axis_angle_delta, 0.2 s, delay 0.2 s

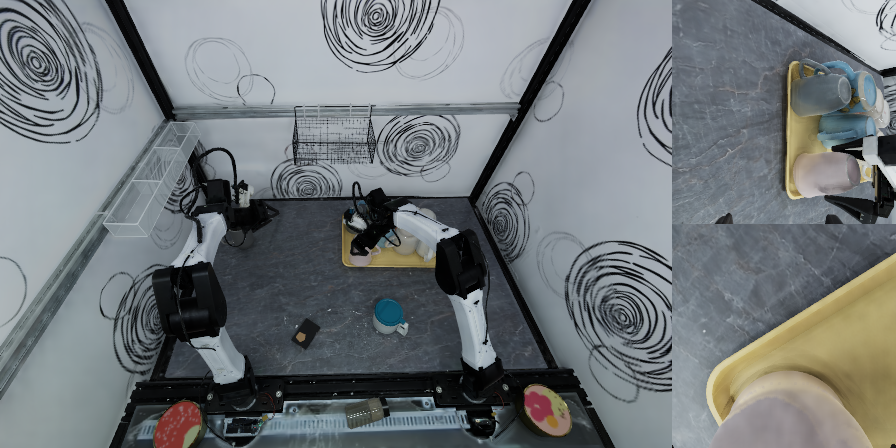R 444 -33 79, 11 44 -89, 82 -55 -16, 94. L 460 257 223, 55 -61 -57, -1 -68 73, 40. Camera -131 69 875, 65 -2 -76, -3 -100 0

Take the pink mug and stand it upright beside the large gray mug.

right position: 0.1 -0.3 -0.7; rotation: -0.65 0.26 -0.71 2.2; gripper: 9.4
left position: 0.0 0.0 0.0; rotation: 0.63 0.58 0.52 0.1; gripper: 4.0
